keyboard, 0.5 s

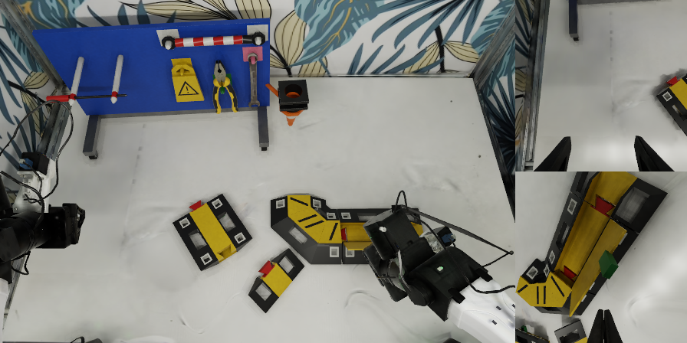R 220 762 213, 0 92 38, 49 33 -81, 0. L -358 643 264, 1 82 57, 100 0 -1, 58. Camera 861, -2 88 48, 100 2 0

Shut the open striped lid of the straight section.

R> a1 f1 w2
